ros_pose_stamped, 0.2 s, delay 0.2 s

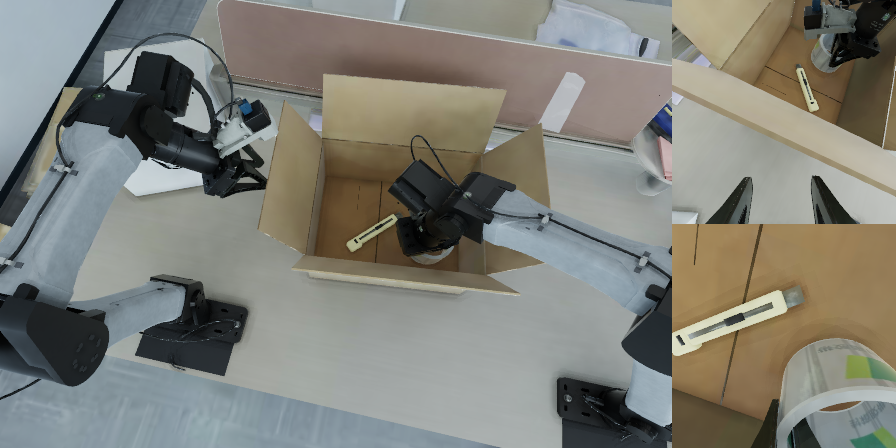R 220 9 56, 7 15 -99, 42 -90 -11, 10. L 232 295 209, 22 -64 -74, -86 -49 16, 45. Camera -36 107 749, 35 8 -93, 21 -98 0
right_pose: {position: {x: 0.2203, y: 0.0090, z: 0.0563}, orientation: {x: -0.974, y: -0.210, z: -0.049, w: 0.068}}
right_gripper: {position: 0.0102}
left_pose: {position: {x: 0.2320, y: 0.2945, z: 0.2093}, orientation: {x: 0.819, y: -0.444, z: 0.268, w: 0.245}}
left_gripper: {position: 0.0453}

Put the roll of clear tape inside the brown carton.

right_pose: {position: {x: 0.2241, y: 0.0065, z: 0.0483}, orientation: {x: -0.976, y: -0.203, z: -0.060, w: 0.048}}
right_gripper: {position: 0.0000}
left_pose: {position: {x: 0.2320, y: 0.2944, z: 0.2094}, orientation: {x: 0.819, y: -0.444, z: 0.268, w: 0.245}}
left_gripper: {position: 0.0463}
